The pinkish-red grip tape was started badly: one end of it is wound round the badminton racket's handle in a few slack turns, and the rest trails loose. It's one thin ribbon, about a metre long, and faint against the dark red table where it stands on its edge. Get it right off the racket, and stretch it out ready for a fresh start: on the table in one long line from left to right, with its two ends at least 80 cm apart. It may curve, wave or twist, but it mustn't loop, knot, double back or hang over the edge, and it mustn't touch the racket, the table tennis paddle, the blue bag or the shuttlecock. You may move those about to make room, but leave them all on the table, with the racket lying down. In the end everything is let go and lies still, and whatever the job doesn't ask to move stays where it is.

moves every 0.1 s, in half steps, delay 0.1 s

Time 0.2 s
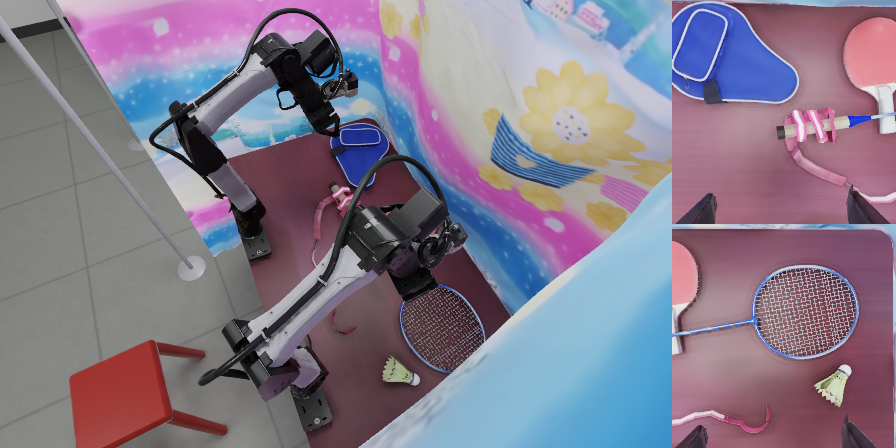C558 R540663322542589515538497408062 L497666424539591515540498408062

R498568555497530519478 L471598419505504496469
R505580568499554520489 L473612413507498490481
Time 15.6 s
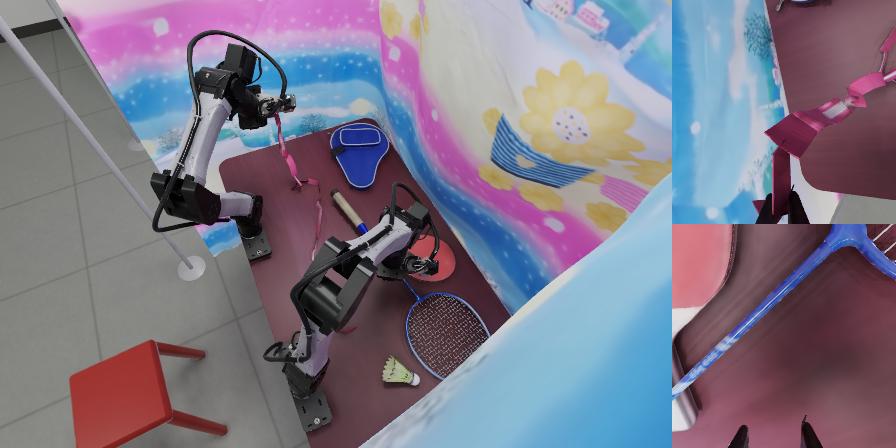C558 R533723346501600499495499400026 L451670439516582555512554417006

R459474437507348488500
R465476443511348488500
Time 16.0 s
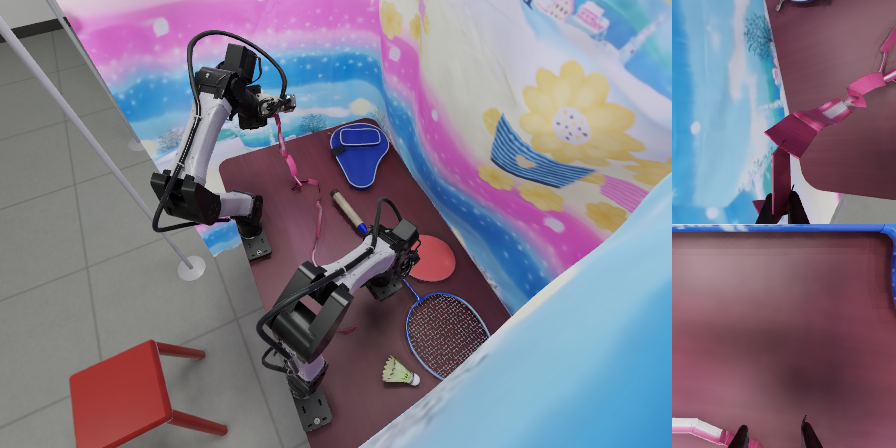C558 R525722333503600503569500428026 L451670439516582555512554417006

R459490453513348493500
R455500456514348496500
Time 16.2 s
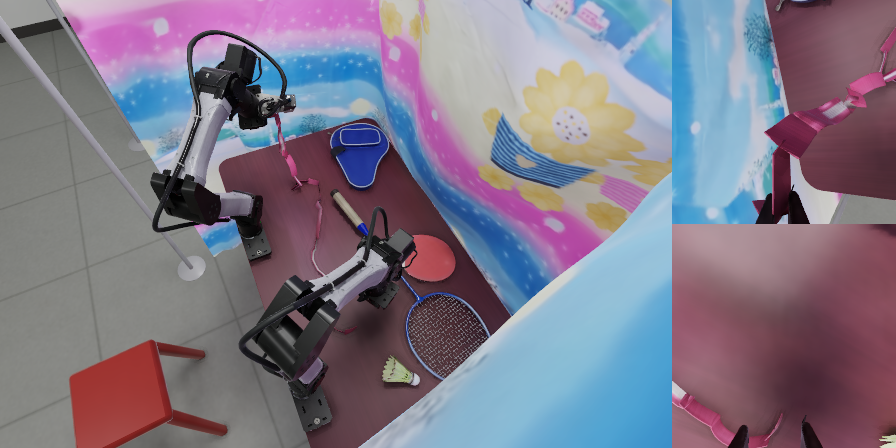C558 R522721330502600505586501449026 L451670439516582555512554417006

R454512460513346500500
R452518463514346503500
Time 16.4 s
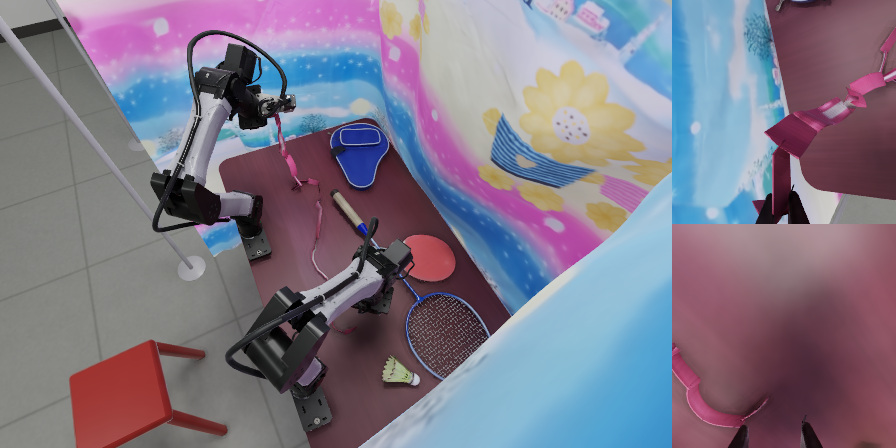C558 R518723325499600507598502482026 L451670439516582555512554417006

R453522466516344504500
R452522468518344505500
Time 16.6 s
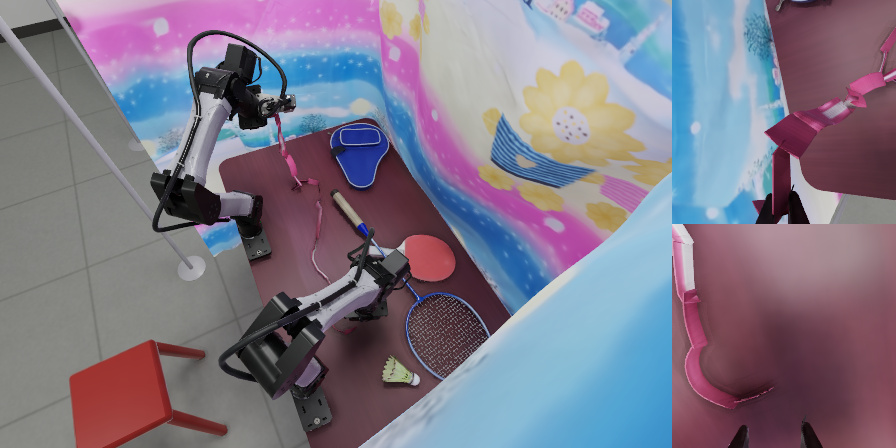C558 R513726320492599507596506528026 L451670439516582555512554417006

R453524468520350506500
R456526472519356508500
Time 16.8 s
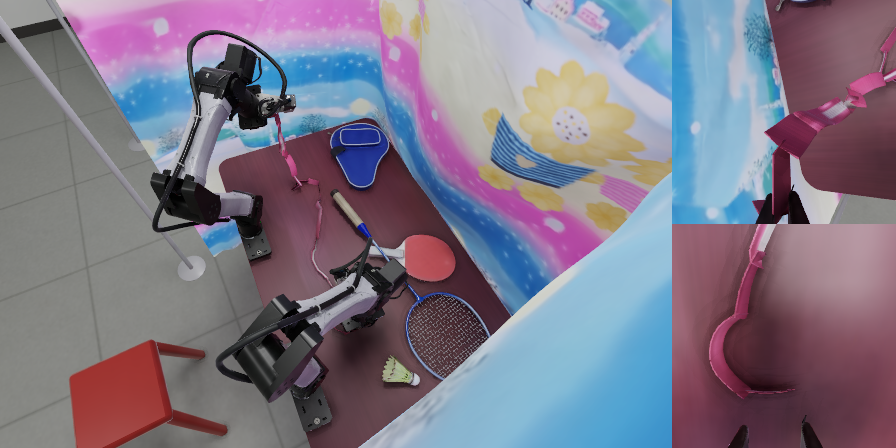C558 R510729318488599506584507553026 L451670439516582555512554417006

R464530479517382507500
R475534487517406507500
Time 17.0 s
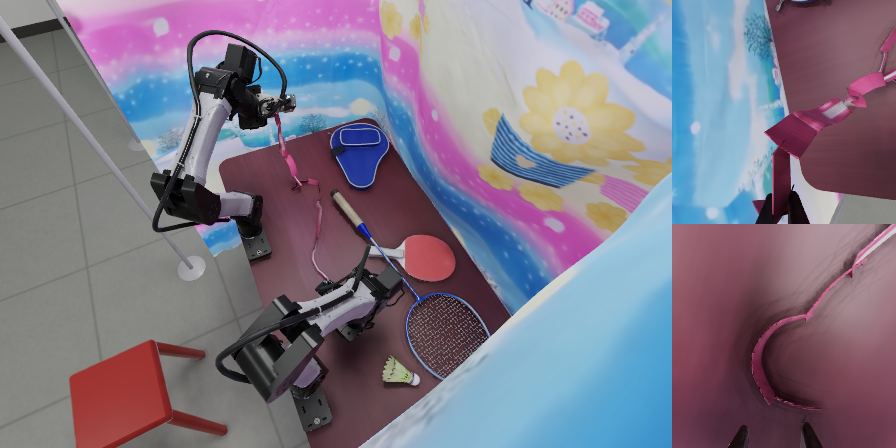C558 R506731315483598503562508578026 L451670439516582555512554417006

R488532496514438503500
R496530503511462501500
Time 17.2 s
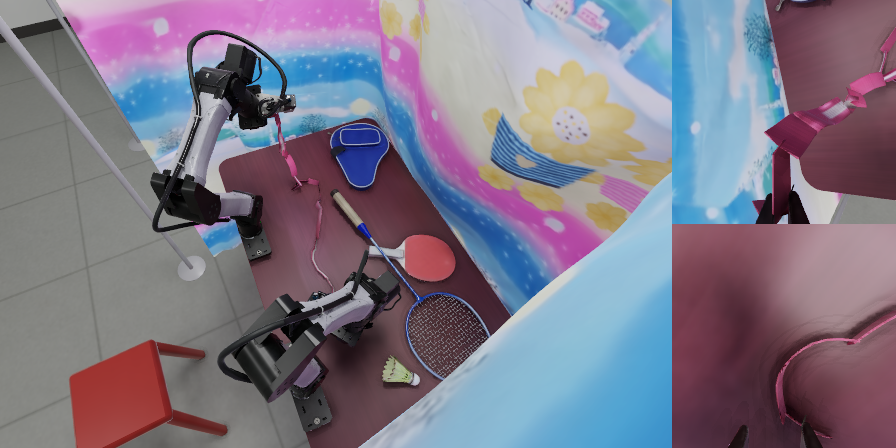C558 R504736313480598502539506592026 L451670439516582555512554417006

R502520510510480498500
R503514511510490498500
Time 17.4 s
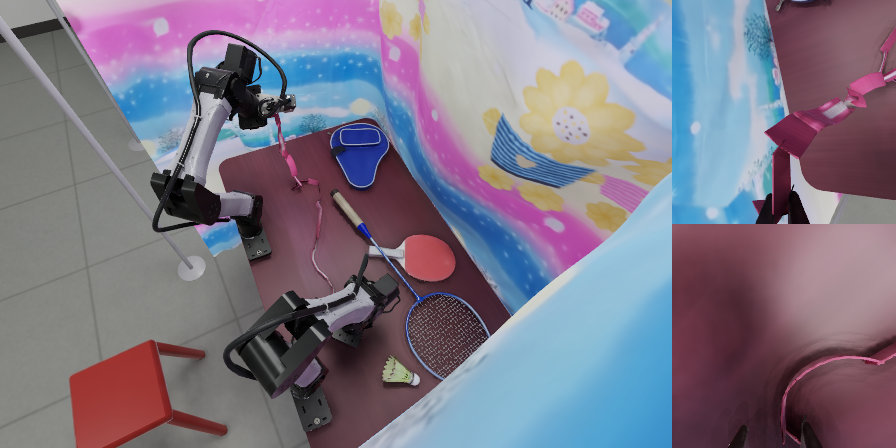C558 R504737314481598503534504594026 L451670439516582555512554417006

R503508506505494498500
R503506506505496498500
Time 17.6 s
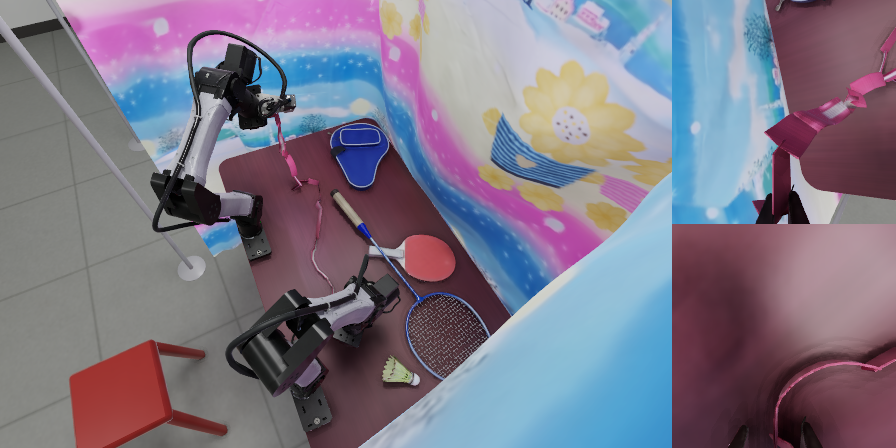C558 R505738314481598504532502595026 L451670439516582555512554417006

R503506506
R503506506
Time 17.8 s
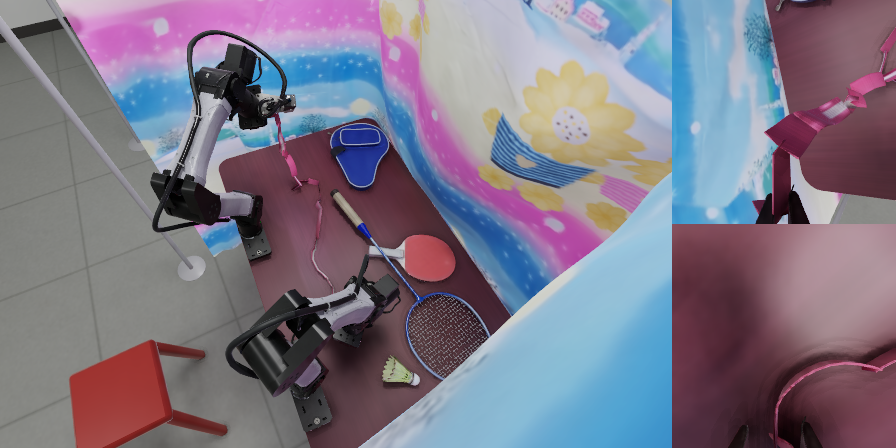C558 R505738314481598504532502595026 L451670439516582555512554417006

R502506505
R502506505
